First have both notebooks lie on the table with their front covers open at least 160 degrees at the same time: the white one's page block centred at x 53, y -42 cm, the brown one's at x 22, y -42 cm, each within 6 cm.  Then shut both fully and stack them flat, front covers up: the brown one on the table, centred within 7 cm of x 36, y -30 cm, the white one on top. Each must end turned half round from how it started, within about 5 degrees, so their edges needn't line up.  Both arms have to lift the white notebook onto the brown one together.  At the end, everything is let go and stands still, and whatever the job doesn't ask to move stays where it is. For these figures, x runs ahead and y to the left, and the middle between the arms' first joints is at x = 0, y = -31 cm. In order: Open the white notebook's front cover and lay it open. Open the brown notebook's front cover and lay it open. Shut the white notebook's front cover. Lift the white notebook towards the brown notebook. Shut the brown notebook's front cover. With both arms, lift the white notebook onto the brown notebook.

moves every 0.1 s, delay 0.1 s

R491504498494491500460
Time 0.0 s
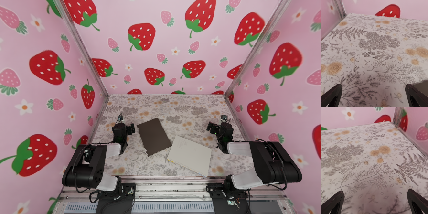C550 R602682360522545586597502474096 L434682357483547587598499519096

R482509496489482500460
R472511492483470499462
R466506490480462499483
R461502486480455499491
R456504479479451500500
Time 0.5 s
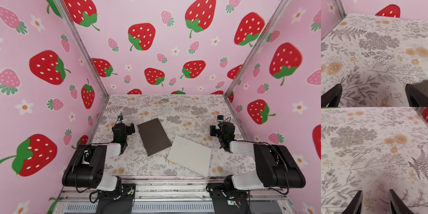C550 R596687357501559580600500498040 L434682357483547587598499519096

R450507469478449502500
R445508462478447504500
R438505457479447507500
R435506452479447509500
R430506445478448511500
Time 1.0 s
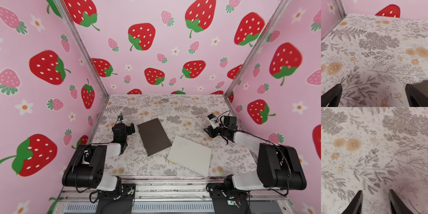C550 R581687351461575553585507553040 L434682357483547587598499519096

R427503439477448513500
R438499444480457513500
R452496450483466512500
R472494463488479509500
R484493476492488507500
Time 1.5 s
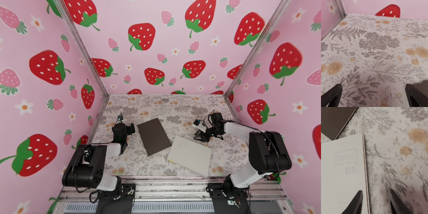C550 R559689335437577508545529584040 L434682357483547587598499519096

R492492486495494505500
R493493491496496504500
R494493493497497504500
R494494494497497504500
R495495494497498504500
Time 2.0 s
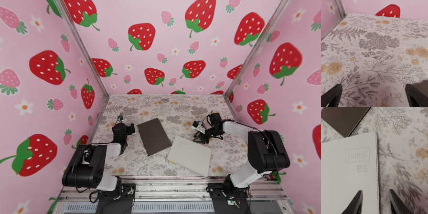C550 R557688332434576501539532586040 L434682357483547587598499519096

R496497496498498502500
R498499497
hold
hold
hold
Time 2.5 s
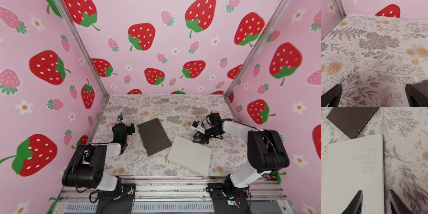C550 R556687331432574498536535586040 L434682357483547587598499519096

hold
R505505499
R509509497
R512513495
R514517493
R510520493
R506522495
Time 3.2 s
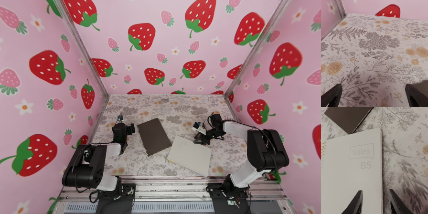C550 R559690330433574498536535586040 L434682357483547587598499519096

R503520497
R502519499
R502517500
R502516500
R504515498
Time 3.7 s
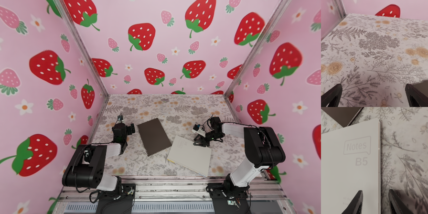C550 R559695329432573498535536587040 L434682357483547587598499519096

R505515496
R506515495498502497500
R506515495498502496500
R507515495498502496500
R507515494497501495500
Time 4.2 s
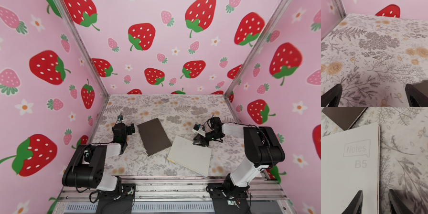C550 R558695330429570499534535587040 L434682357483547587598499519096

R507515494497501494500
R507515494497501494500
R507515494497501494500
R509510493497501494500
R510505492497501494500
R509505490498501494500
R507505487497501494500
R505505484497501494500
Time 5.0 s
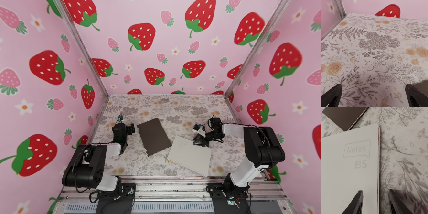C550 R558695330428570500534535587040 L434682357483547587598499519096

R504505482497501494500
R503504481497501494500
R502503480496501495500
R500501480496501495500
R500499482496501496500
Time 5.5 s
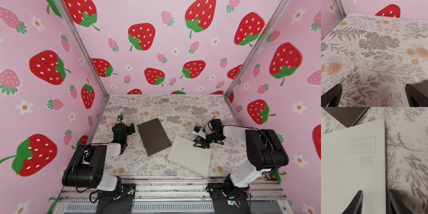C550 R558695326430571500534534588040 L434682357483547587598499519096

R500496483494501497500
R500493484491502499500
R498490483487502501500
R497486482484501503500
R496482484480501506500
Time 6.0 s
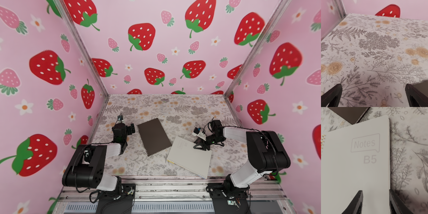C550 R558695323431572496535539585040 L434682357483547587598499519096

R495480485477501509500
R494477482475501511500
R493473480474501512500
R489462470480501510500
R485452461486501507500
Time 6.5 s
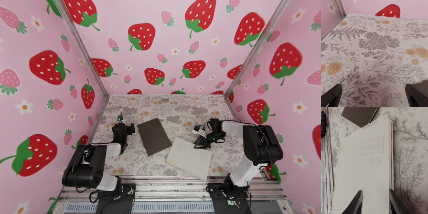C550 R557690320426564481532559574040 L434682357483547587598499519096

R482444452493501504500
R479438447497501502500
R479446447500502500490
R481459448501503498490
R486475458503504496484
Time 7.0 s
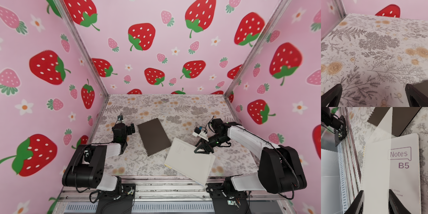C550 R550671305425563480528558577033 L434682357483547587598499519096

R491486469507505494489
R497496486505506494474
R501501497502506495480
R502503503500505496493
R501503506503502498500
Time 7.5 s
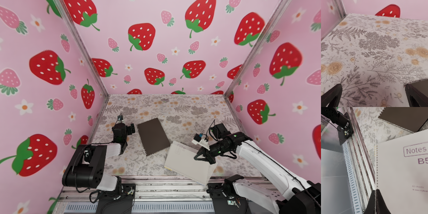C550 R546665294427566484532555577002 L434682357483547587598499519096

R501503505504501498500
R502502505505501498500
R510491517505501498498
R518480530506502498498
R527476546507502498498
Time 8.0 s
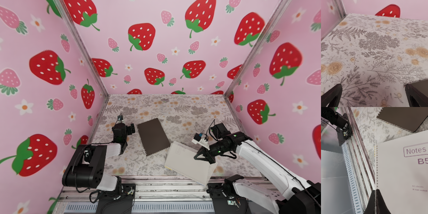C550 R547665296427567485535554577002 L434682357483547587598499519096

R531476551506502499498
R529483549503500500498 L518500502494501499460
R525487546501500501498 L537500505488502498460
R518489549501501502498 L559498509478499498463
R514489552501502502498 L568496510472495499483
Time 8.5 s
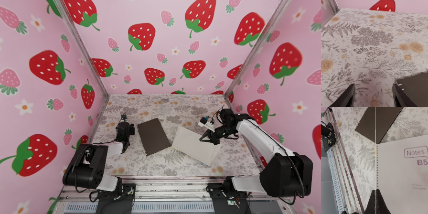C550 R559661320430571496541546579002 L442682359488553584599499515053

R506488555500504502498 L567502503467488504491
R501488558500505502498 L561516491461482510500
R497488559499507502498 L553522481462478518500
R496488561499509503498 L548517478467476524500
R494490563499510503498 L545509477478477529500
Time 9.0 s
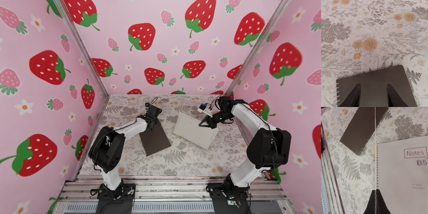C550 R562660345431572501546542578002 L480678368483576563598506519040

R492492562499510503498 L542503477486479533500
R490496562499510503499 L535500478496483532500
R489500562498511503498 L529497480503487531500
R489499554498510503498 L502503481502491529500
R490496547498509503498 L482509485499494527500
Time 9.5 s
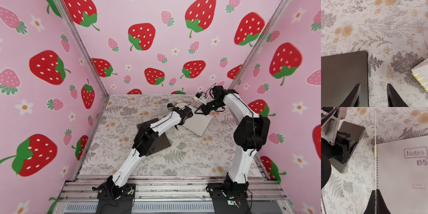C550 R560662371432573509554541573002 L511682367457573553590529532040

R493492527498506503498 L468512486495495525500
R496491512498504503498 L469509494496496521500
R497492499497502504498 L477502498498497515500
R496492497497502504498 L482498499499499512500
R496492497497502504498 L484494499500499510500
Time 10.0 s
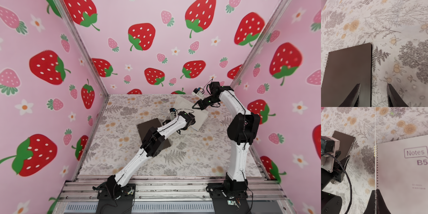C550 R558662381433573514558540571002 L508688363443566549582545534040

R496492497497501504498 L486494500500499509500
R497492497497501504498 L486494500500499508500
R497492497498501504498 L486495500499499508500
R497495498498500503498 L488497499499499508500
R498497498 L490499499499500506500
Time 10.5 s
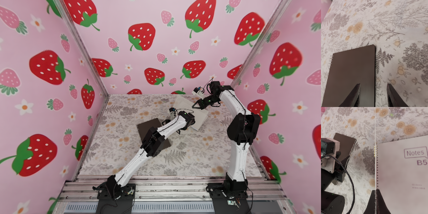C550 R558661381433573514559542569002 L506686363441564549580548535040

R498497498 L494500499499500504500
L497500498
L500498499
hold
R500502501
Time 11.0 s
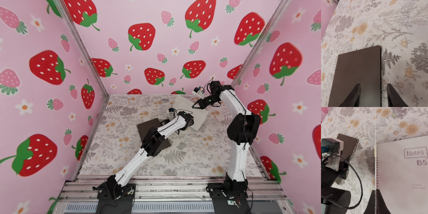C550 R557660380432572512558544568002 L504687363437561548578553534040

R500502501
hold
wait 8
L495509499
L489518498500502499500
L489520498
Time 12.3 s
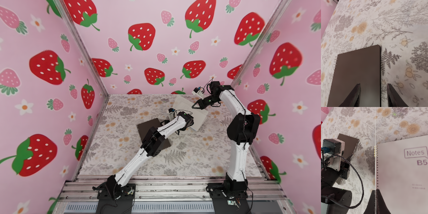C550 R557660380431572512558545568002 L503689362436561547577554534040

L497512504503501496500
L505503510505501494500
L503505506503501496500
L500507503501501497500
L499508502
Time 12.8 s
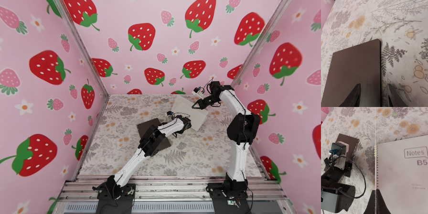C550 R557660380431572512558545568002 L500694362437560549577553534040

L498510501
L498511500
L495511498
L492511497497500498500
L490511495497500498500
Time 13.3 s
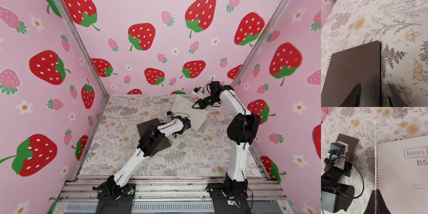C550 R557660380431571512558544568002 L500694362438559552578551535040

L487511494495499499500
L486510493495499500500
L485508492494499500500
L484507491494500500500
L484506491494500499500
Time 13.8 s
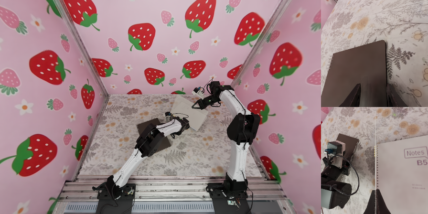C550 R557660380431571512558544568002 L497694361438559553578550536040

L485503492494500500500
L485500492493500501500
L485497492493500503500
L484493491493500504500
L483488491492500508500
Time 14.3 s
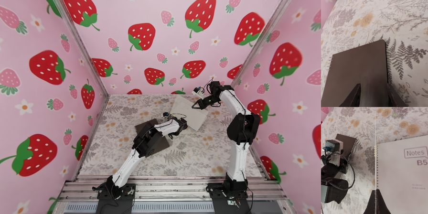C550 R557660380431571512558544568002 L494694360438560551578551535040

L481482490491500511500
L481475490490500515500
L482470491490500519500
L472466488492501516500
L462468483493501514500
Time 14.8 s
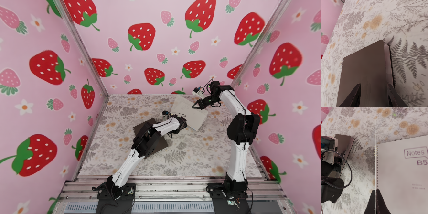C550 R557660380431571512558544568002 L491687358433557547573560532040

L451463477491498508500
L450447480493495500500
L452445483491490490490
L453456479486486484490
L462477479483487480485
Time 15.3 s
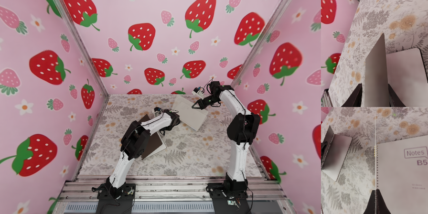C550 R557660380431571512558544568002 L474671353430559539571562534033

L472493478481488477490
L487501482485494482474
L497504485489498489479
L503504488492502495494
L504505489493502496500
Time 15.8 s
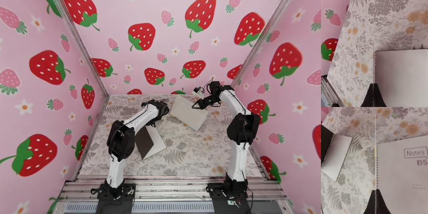C550 R557660380431571512558544568002 L464666351439576522577551539002

L504505489493502496500
L504505489493502497500
L514492478496502490499
L523480468500502484499
L535473455504501477499
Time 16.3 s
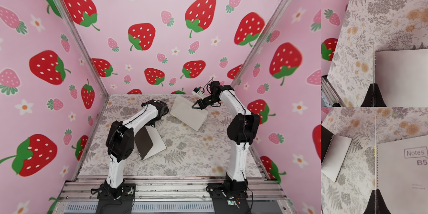C550 R557660380431571512558544568002 L465665348441578522579549537002

L543469450508500473499
L544476449511498471499
L543486450513496470499
L545496452515494469499
L550500456516493468499
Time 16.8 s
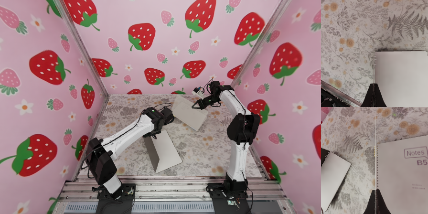C550 R557660380431571512558544568002 L480656326472591530592517535002

L556501462517492467499
L561501466517490466499
L564501470516487467499
L566501472516485468499
L558500480514483473499
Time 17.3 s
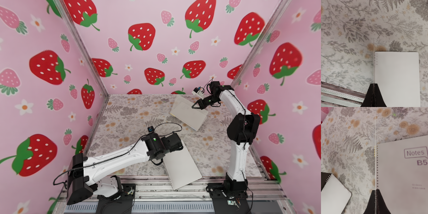C550 R557660380431571512558544568002 L498659304500591542592484535002

L550500487513481477499
L535499499510482483499
L523497508509485487499
L518495511506489488499
L516494512506491490499
